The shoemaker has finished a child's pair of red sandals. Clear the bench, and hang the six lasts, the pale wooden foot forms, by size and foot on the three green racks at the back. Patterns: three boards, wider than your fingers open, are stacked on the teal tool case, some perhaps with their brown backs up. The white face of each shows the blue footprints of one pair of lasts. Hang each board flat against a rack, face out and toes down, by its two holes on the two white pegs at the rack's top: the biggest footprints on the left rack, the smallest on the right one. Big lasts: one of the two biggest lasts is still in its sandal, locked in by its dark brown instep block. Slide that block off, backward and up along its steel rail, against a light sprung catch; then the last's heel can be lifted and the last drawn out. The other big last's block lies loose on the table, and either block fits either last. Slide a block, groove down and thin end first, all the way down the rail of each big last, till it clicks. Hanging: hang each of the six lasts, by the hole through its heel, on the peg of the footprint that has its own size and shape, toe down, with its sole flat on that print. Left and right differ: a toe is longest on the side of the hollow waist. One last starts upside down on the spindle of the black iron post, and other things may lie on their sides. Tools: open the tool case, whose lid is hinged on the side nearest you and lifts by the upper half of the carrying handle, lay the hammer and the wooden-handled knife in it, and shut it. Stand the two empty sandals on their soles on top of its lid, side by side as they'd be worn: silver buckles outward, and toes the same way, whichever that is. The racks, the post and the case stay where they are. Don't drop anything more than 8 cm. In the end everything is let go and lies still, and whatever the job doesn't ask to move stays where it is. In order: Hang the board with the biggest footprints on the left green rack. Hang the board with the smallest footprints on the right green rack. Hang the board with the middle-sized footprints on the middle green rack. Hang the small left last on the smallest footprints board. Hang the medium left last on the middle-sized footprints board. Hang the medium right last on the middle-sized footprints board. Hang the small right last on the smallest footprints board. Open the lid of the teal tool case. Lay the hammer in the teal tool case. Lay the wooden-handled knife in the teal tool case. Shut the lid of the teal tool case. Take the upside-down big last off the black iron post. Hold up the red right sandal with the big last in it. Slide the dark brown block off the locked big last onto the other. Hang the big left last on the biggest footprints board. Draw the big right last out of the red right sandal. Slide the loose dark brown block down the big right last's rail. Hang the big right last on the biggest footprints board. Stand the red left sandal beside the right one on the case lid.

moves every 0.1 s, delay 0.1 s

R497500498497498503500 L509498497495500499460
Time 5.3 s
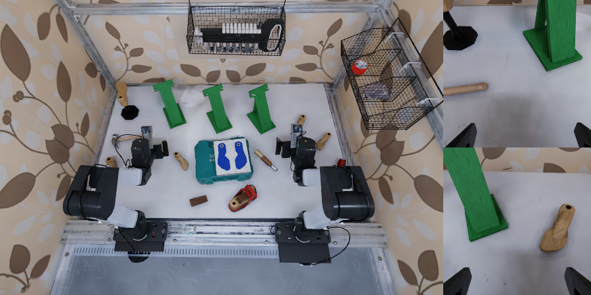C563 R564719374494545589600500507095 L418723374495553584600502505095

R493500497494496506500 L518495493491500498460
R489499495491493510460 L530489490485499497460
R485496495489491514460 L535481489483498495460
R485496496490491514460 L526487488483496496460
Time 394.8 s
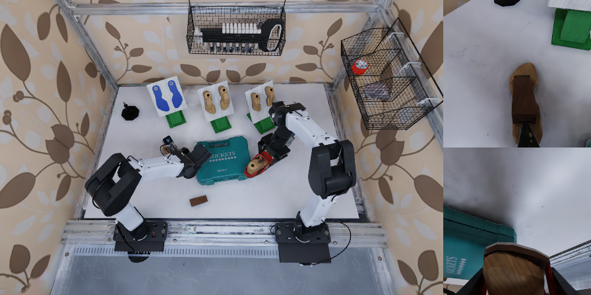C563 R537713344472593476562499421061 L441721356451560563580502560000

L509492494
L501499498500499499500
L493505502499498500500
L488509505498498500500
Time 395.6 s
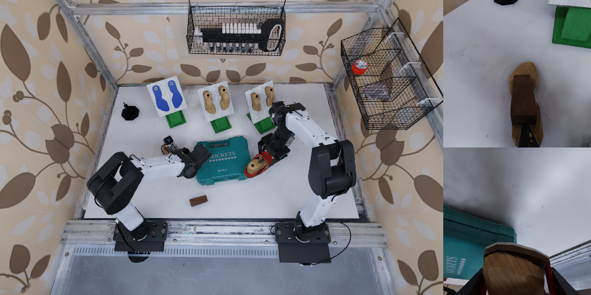C563 R537713344472593476562499421061 L440723357450560562580504560000

L494509501497500499500
L495507501497500499500
L495507501497500499500
L493508501497499499500
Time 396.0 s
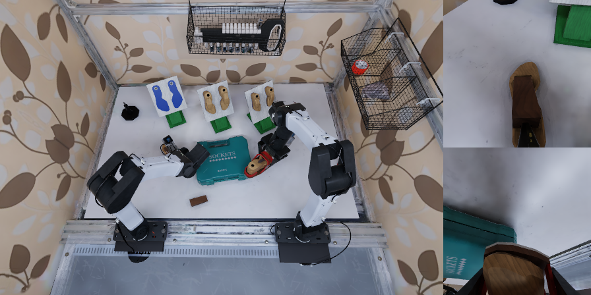C563 R537713344472593476562499421061 L439724358450560562580504560000

L493509501497499498500
L494509499497499498500
L496508498497500498500
L497507498497500499500
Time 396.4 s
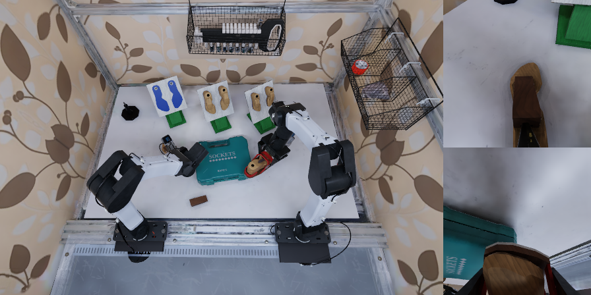C563 R537713344472593476562499421061 L438724358450561562580505560000

L497506498497500499500
L497506498
L497505498
L498505498
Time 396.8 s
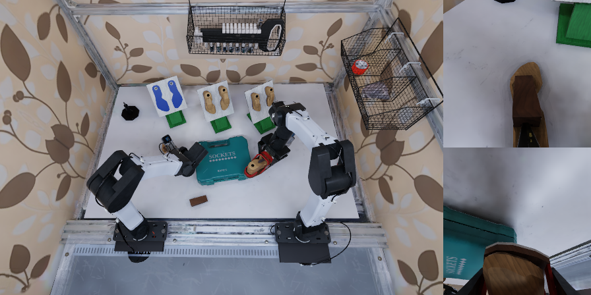C563 R537713344472593476562499421061 L438725359450561562580505560000

L498505497
L499504497
L499504497
L501501498499500499500
L503498500501501499500
L505494498
L507490497502501499500
L507490497
L505490498
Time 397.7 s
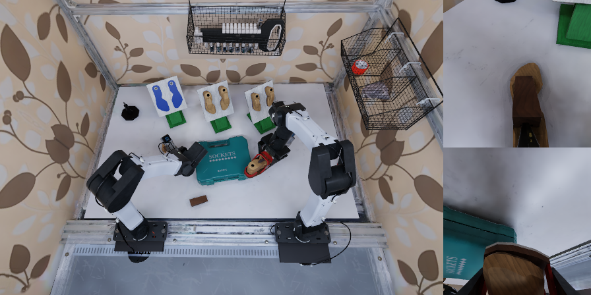C563 R537713344472593476562499421061 L438725359450561562580504560000

L505490499
L505490499
L505490499
L505490500503500499500
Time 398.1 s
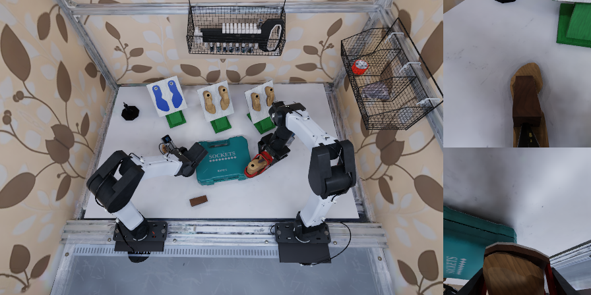C563 R537713344472593476562499421061 L438725358450561561580505560000

L505491501503500499500
L503491504504499498500
L503491505504499498500
L502493505504499499500
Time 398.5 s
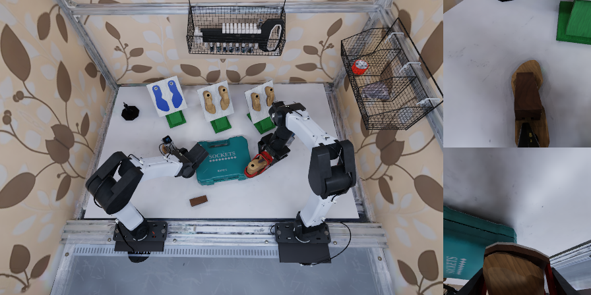C563 R537713344472593476562499421061 L439723357451562562580504559000

L501496504
L500498502
L499498502
L500499502
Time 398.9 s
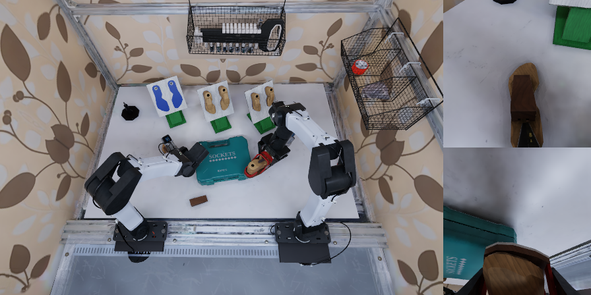C563 R537713344472593476562499421061 L439722358451561562580502560000

hold
hold
hold
hold
